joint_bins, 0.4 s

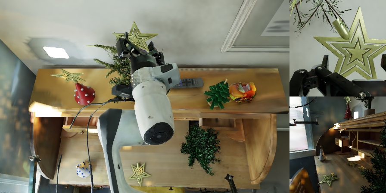R joints 12 6 2 -70 15 154 19, 732 189 863, 91 34 -22, -18 82 55, 83. Camera 295 53 1413, 40 12 -91, 20 -98 -4

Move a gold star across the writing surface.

128 119 128 117 129 130 127 255
